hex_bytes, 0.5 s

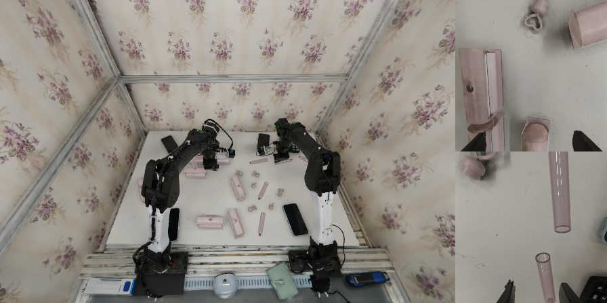R 266 790 605, -6 99 12, -7 -13 99, 39. L -50 751 546, 24 95 19, 0 20 -98, 73. Camera 875, 1 77 63, 100 -1 0

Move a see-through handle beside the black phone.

6C88EB8E287D66F6F694D7AEAE07457668027E33B5
